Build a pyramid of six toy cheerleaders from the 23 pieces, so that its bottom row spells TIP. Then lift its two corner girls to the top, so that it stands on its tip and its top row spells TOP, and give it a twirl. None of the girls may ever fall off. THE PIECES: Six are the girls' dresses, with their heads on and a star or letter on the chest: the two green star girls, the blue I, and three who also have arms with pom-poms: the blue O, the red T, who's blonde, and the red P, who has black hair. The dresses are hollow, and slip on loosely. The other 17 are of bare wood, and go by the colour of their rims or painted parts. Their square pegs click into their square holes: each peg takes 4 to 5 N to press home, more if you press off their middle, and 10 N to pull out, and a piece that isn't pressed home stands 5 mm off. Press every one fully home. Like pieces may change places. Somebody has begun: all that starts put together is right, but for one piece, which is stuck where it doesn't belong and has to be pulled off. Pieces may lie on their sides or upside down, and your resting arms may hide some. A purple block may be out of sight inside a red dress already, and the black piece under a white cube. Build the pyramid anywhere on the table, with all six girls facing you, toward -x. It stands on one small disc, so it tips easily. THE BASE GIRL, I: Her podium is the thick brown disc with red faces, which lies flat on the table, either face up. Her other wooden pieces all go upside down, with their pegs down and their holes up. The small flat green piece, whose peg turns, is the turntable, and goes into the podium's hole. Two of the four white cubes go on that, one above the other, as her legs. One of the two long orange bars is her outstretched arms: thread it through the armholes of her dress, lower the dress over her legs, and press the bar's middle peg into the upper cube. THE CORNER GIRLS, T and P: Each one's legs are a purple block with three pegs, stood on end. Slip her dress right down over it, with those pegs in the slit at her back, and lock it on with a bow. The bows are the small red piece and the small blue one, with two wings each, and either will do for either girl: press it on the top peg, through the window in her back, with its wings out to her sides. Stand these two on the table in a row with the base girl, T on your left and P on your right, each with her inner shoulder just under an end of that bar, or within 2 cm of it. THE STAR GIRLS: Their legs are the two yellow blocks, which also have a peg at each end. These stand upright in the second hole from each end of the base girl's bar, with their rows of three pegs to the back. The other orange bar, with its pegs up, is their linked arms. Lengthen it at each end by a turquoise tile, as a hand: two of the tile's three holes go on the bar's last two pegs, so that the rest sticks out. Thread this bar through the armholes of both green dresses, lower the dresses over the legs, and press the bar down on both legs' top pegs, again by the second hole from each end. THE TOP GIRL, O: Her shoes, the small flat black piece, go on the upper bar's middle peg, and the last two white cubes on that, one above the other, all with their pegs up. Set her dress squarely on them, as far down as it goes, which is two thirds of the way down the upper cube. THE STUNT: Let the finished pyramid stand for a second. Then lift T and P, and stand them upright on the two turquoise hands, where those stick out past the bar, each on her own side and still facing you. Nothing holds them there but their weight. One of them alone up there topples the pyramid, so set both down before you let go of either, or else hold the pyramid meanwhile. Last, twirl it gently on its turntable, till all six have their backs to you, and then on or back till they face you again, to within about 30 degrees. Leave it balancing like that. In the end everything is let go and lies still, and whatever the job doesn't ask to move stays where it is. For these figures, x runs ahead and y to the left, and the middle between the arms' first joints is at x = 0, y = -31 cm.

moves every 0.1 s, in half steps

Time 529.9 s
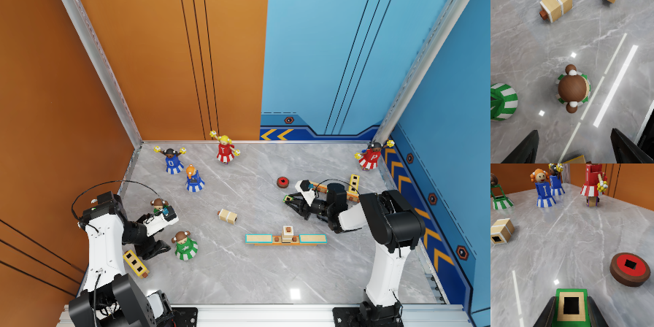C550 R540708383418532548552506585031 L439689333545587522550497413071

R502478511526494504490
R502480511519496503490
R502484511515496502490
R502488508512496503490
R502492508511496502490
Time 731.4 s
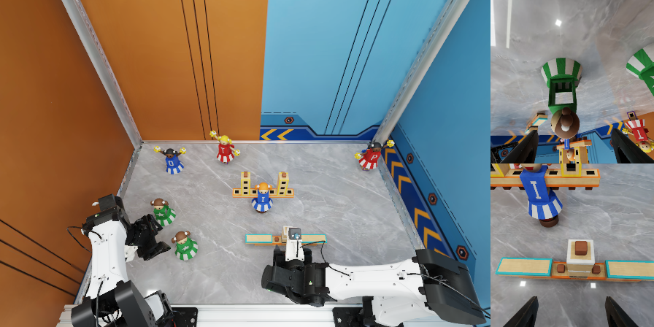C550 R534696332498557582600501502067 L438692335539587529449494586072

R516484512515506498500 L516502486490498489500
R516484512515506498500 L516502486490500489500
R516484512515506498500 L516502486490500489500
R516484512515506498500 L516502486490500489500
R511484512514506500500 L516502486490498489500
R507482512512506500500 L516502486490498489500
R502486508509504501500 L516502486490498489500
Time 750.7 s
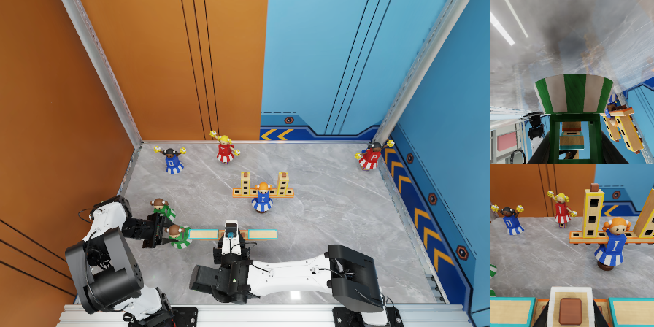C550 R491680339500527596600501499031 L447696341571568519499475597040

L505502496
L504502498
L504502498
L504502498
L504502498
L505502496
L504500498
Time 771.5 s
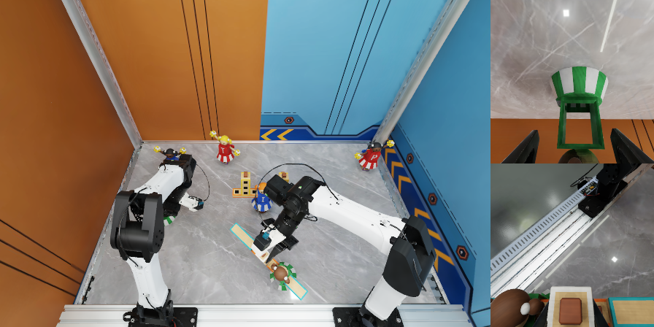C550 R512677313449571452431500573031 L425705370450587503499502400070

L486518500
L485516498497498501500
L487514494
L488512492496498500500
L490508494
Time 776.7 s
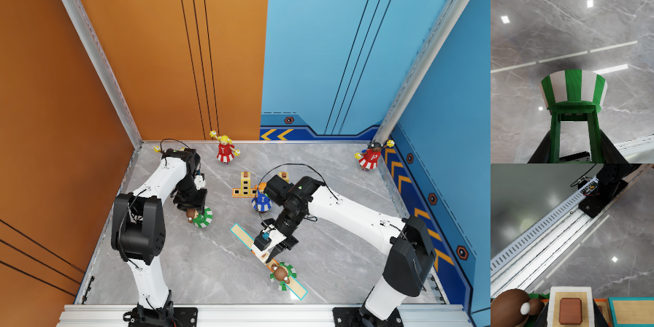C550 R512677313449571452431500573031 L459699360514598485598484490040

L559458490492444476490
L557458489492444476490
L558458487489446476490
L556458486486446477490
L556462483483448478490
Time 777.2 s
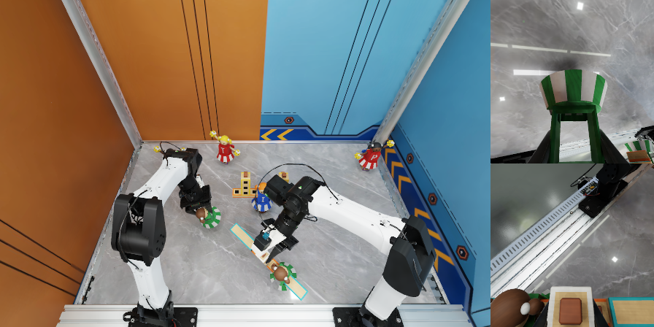C550 R512677313449571452431500573031 L468697358529594483594475523040

L556464483481448478490
L555464481479448477490
L555464481476448478490
L554464482476450478490
L552462486478452479490
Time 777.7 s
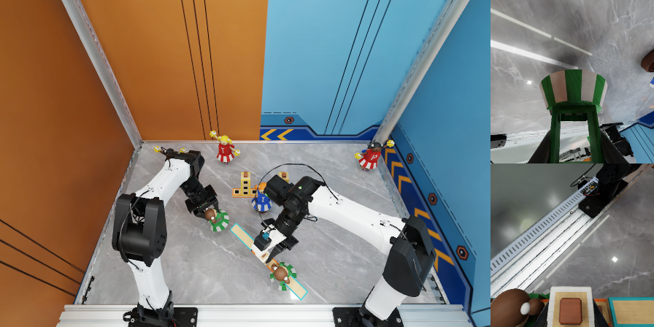C550 R512677313449571452431500573031 L476696356542588479580475554040

L550464485481458481490
L547464485483462482490
L544466483492474486490
L538468481498484489490
L533470481504492490490
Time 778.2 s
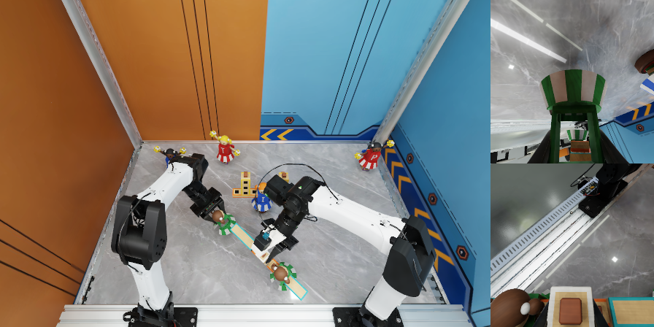C550 R512677313449571452431500573031 L482695353549584478569478569040

L527470487505496492490
L523472486505498492490
L521472485505500492490
L520474480503500492490
L518472483504500493490
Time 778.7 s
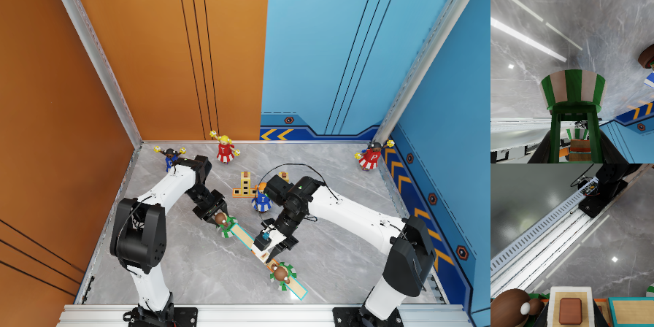C550 R512677313449571452431500573031 L484695350549584478570478568040

L516472489505500492490
L514472492505498492490
L513474494505498492490
L512474493504498493490
L513472494504498493490
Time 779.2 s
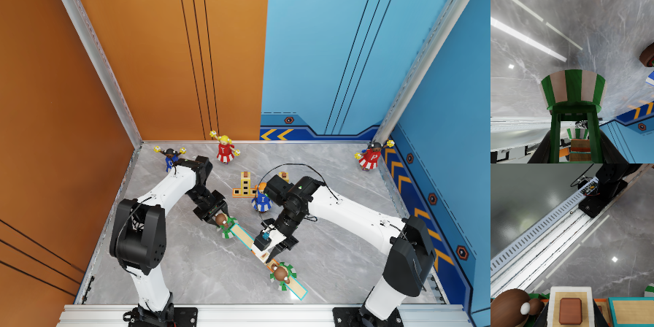C550 R512677313449571452431500573031 L484695350549584478570478568040

L513472494505498492490
L512472493505500492490
L510472495505500492490
L510472495504498493490
L512472493504498493490
L512472493504498493490
L510472495505500492490
L510472495505500492490
L512472493505500492490
L512472493504500493490
L512472493504500493490
L510472495504498493490
L510472495505498492490
L510472495505500492490
L512472493505500492490
L512472493504500493490
L512472493504500493490
L510472495504498493490
L510472495504498493490
L510472495505500492490
L510472495505500492490
L512472493505500492490
L513472494504500493490
L513472494505500492490
L510472495504498493490
L510472495504498493490
L510472495505498492490
L510472495505500492490
L510472495505500492490
L512472493504500493490
L512472493504500493490
L512472493504498493490
L510472495504498493490
L510472495505500492490
L510474495505500492490
L510472495505500492490
L512472493504500493490
L512472493504500493490
L510472495504498493490
L510472495504498493490
L510474495504500493490
L510474495505500492490
L510472495505500492490
L510472495504498493490
L512472493504500493490
L512472493504500493490
L510472495505500492490
L510474495504498493490
L510474495504498493490
L510472495504500493490
L510472495505500492490
L510472495505500492490
L510472495504498493490
L513472494504500493490
L512472493504500493490
L510472495505500492490
L510474495505498492490
L510472495504498493490
L512472493504500493490
L510472495505500492490
L510472495505500492490
L510472495504498493490
L513472494503500492490
L510472495504500493490
L510472495505498492490
L510472495504498493490
L510472495504498493490
L510472495505500492490
L510472495505500492490
L510472495504500493490
L512472493504500493490
L510472495503498492490
L510472495504498493490
L510472495504498493490
L518464495506500487490
L523458493506500483490
L523454493507500481490
L523450493509500482490
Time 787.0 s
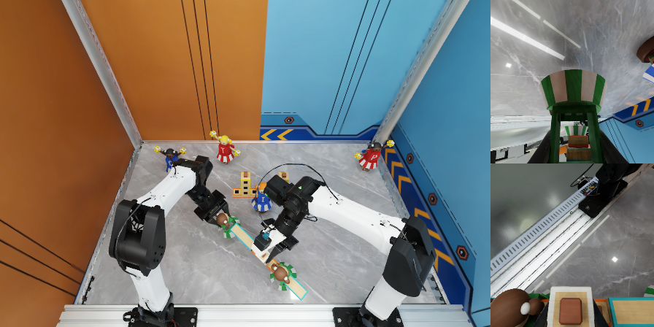C550 R512677313449571452431500573031 L486693349551583478569475568040

L519456496507500485490
L518462495506500487490
L515466495505500489490
L512468496506500490490
L512468496506500490490
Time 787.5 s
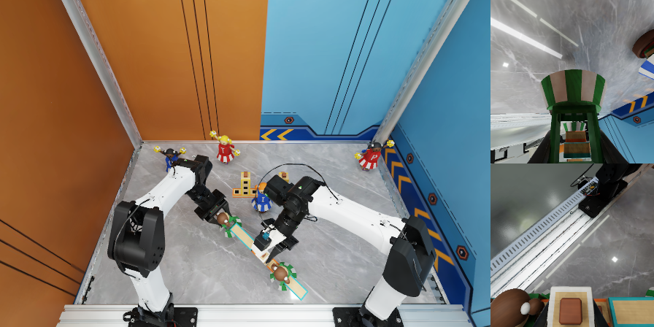C550 R512677313449571452431500573031 L486692349553582479568474568040

L512468496505500492490
L512468496505500492490
L512468496505500492490
L512468496505500492490
L512468496505500492490
L512472496505500492490
L509474496504500493490
L509476496504500493490
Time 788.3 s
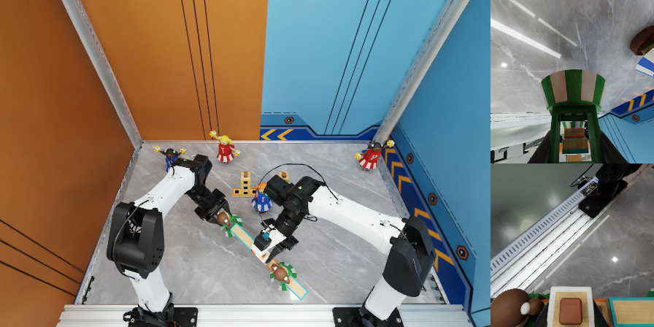C550 R512677313449571452431500573031 L487691349554582480568472568040

L509478496504500493490
L509478496504500493490
L509478496504500493490
L509478496504500493490
L509478496503500495490
L507482497
L506488499
L503494499
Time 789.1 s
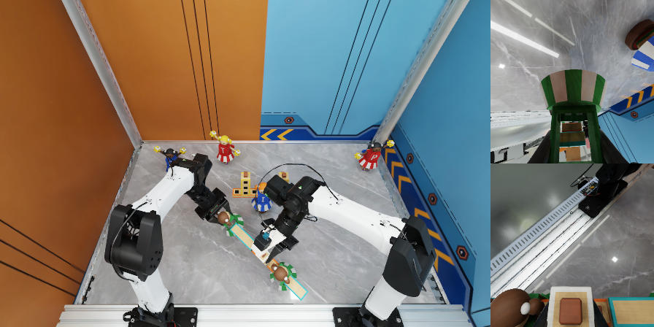C550 R512677313449571452431500573031 L488689349556581481567470567040

L503494499
L503494499
L503494499
L503494499
L503500499
L502506501499500502490
L501510498
L502514497497500505490
L502514497
L499514497
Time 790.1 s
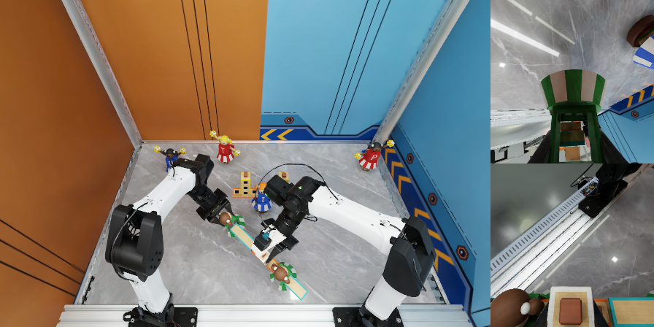C550 R512677313449571452431500573031 L489689348556581480568470567040

L496514500
L494514501
L493514503
L494514501
L494514501
L494514501
L493514503
L494514501
L494514501
L494514501
L494514501
L494512501
L494512501
L494510501
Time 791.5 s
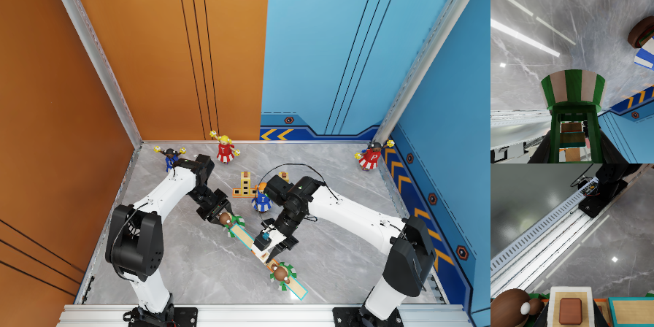C550 R512677313449571452431500573031 L489689348555581480568471568040

L497510501
L497510501
L497510501
L497510501
L497510501
L497510501
L497510501
L498510499
L498510499
L497508501
L497508501
L497508501
L497512501
L496516500
L496516500
L497512501
L499508502
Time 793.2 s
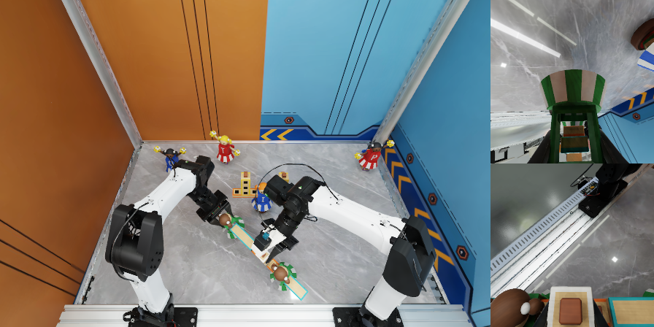C550 R512677313449571452431500573031 L488691348555581480568471568040

L499508502
L499508502
L499508502
L497508501
L497508501
L497508501
L497508501
L500508500
L500506500
L500504500
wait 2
L501502498
L505502496
L506500494
L507500493
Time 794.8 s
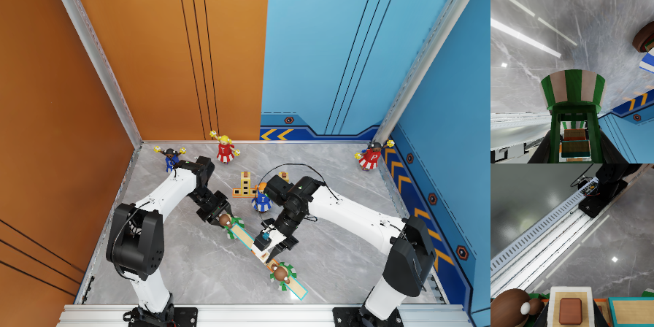C550 R512677313449571452431500573031 L488692348554582479568472568040

L510498492
L510496492
L510492492
L508490491
L509490489
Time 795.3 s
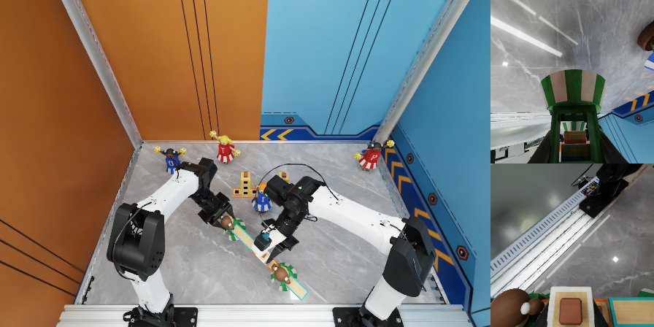C550 R513677313449571451431501573031 L490693347554582478568473568040

L509488487503500499490
R498500503 L506486490
R497500505 L504484493
R497500505 L504484493
R497500505 L503484492
R497500505 L504482493
R497500505 L504484493
R497500505 L504484493
R497500505 L504482493
R495500504 L504482493
R496500502 L504482493
R495500504 L504482493
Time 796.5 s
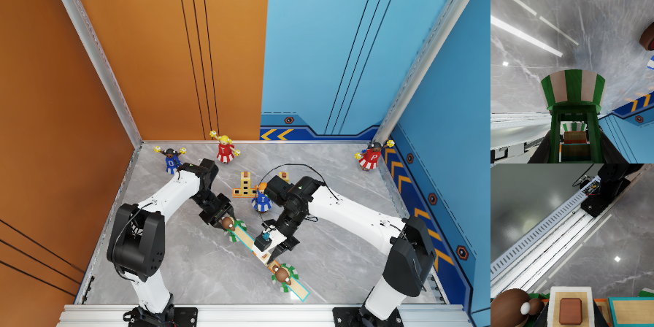C550 R513677312450571451432503573031 L490693346553582478568474568040

R497500505 L504482493
R497500505 L504484493
L502488494
L499496497
R504502493
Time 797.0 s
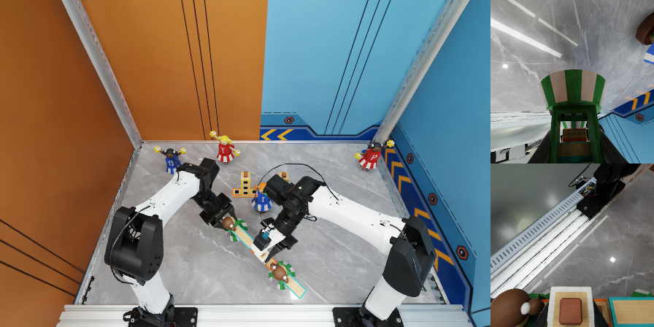C550 R512677313448571453431499573031 L491691345553582480569472567040

R506502494
R506502494
R506500494
R506500494
R506502494
R506502494
R506500494
R506500494
R505500496
R506502494 L505500496
R506502494 L512500493498498499490
R506500494 L515500491
R505502496 L516500489
R505500496 L521500485
R504502498 L524500485
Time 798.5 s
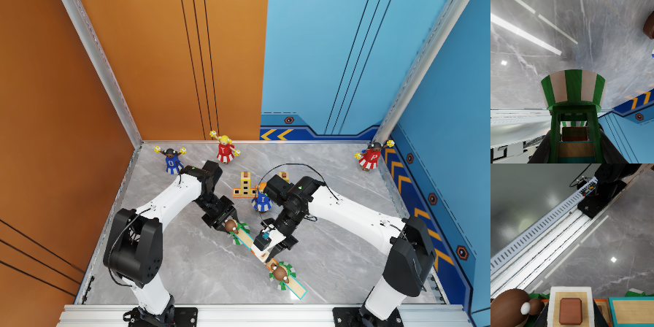C550 R512677313449571452431500573031 L494692342554581478568473568040

R504502498 L528498482503496499490
L529498481
L531498482
L531500482
L532500483
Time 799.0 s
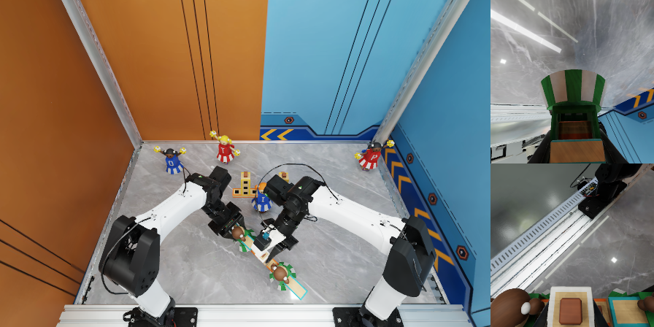C550 R512677313449571452431500573031 L499691336554581478568473568040

L531500484
L521500492
L519500496
L515500498
L517500496
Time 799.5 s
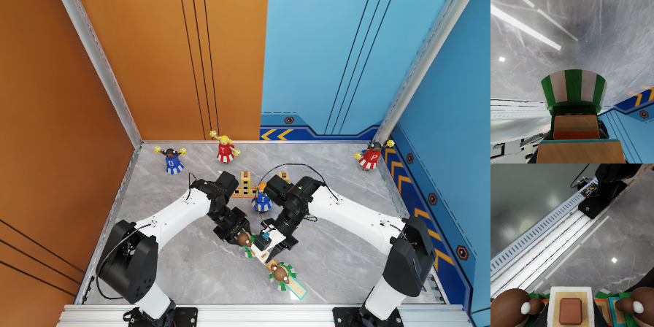C550 R512677313449571451431500573031 L504691332555581478567474569040

L515500498
L513502499504500500490
L510502499
L509504496506502502490
L508502498506502502490
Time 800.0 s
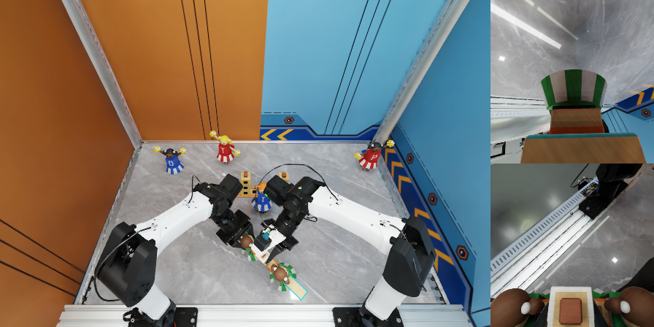C550 R512677313449571451431500573031 L506691329555581477568474569040

L504502500506502502490
L501502506
L498502506
L498502506
L498502506
L498502506
L498502506
L498502506
L498502506
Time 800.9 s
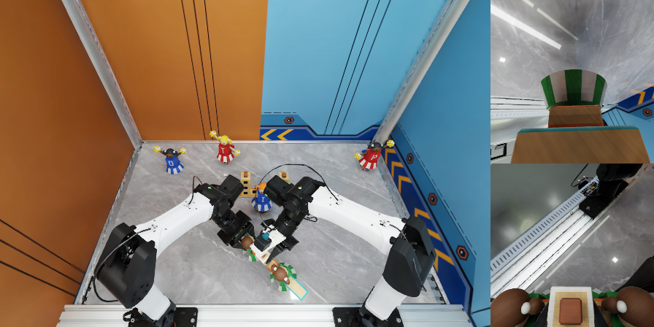C550 R512677313449571451431500573031 L507691329554581478568473568040

L498502506
L500502504
hold
hold
hold
L499502502500500500532
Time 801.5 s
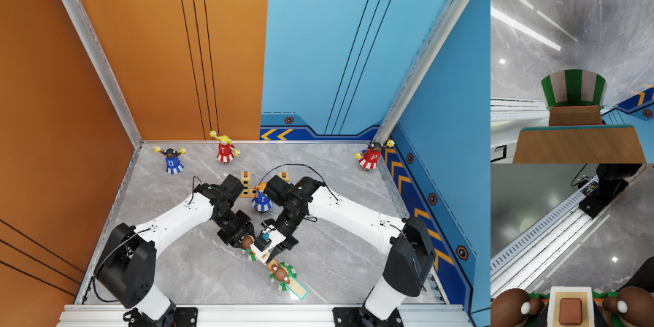C550 R512677313449571452431500573031 L506691330554581478568473568041

L499502502500500500532
L498502499500502500528
L499502494
L485498502498506499500
R498496499 L473494509498506499500
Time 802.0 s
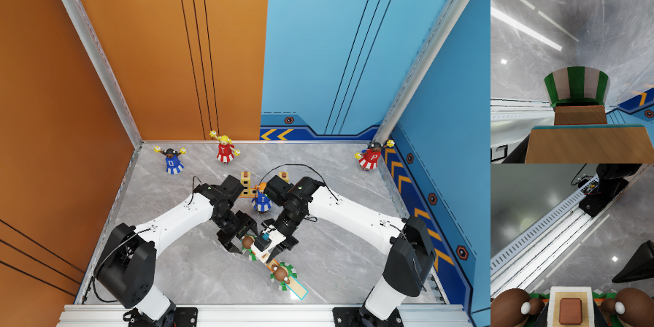C550 R512677313450572452431500573031 L505692329553582478569473567070

R498496499 L465488518498508499500
L462482526498506499500
L460472529498506499500
L457472527496508500500
L452468526491508499500
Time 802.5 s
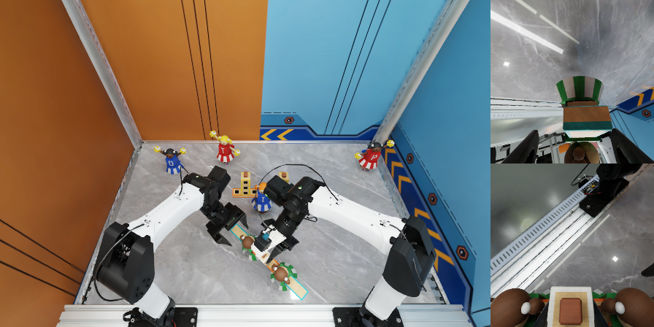C550 R513677313450572452431501573031 L497687335552583478570473566070

L449464524491506499500
L454454535495502497500
R497498501 L460444544500498496500
R497498501 L478460531
L490482512
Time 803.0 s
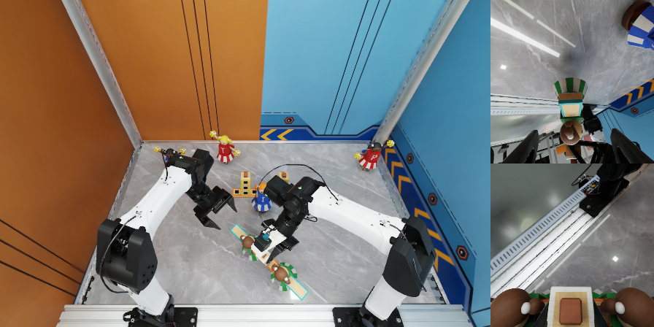C550 R513677313450572452431501573031 L489678343553583482568470567070

R497498501 L498500496492504497500
R497498501 L500504500492504497500
R497498501 L501504503493502496500
L501504506495502497500
L503502507
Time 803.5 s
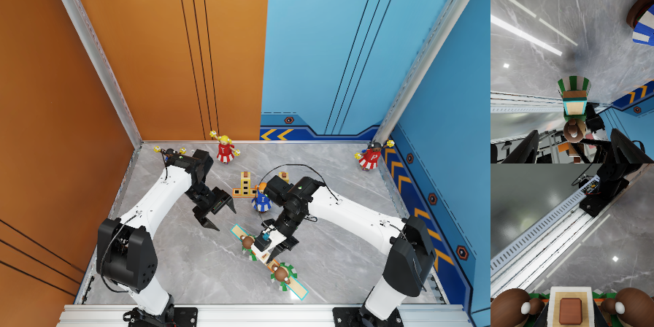C550 R513677313450572452431501573031 L488678342553583480569472567070

L503502507495500497500
L503502507495500497500
L503502507495500497500
L503502507495500497500
L503502507495500497500
L503502507
L503500507
L502496504
